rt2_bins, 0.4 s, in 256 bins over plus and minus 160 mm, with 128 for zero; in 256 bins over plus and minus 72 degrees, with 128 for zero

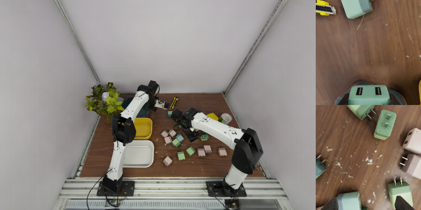R 277 -145 113, 16 -36 -92, -92 -39 -1, 65. L 480 91 122, 22 -21 -95, -93 24 -26, 40. Camera -49 58 799, 64 2 -77, 0 -100 -2

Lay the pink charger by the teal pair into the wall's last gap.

0 159 204 116 136 129 145 76 164 179 125 134 119 125 202
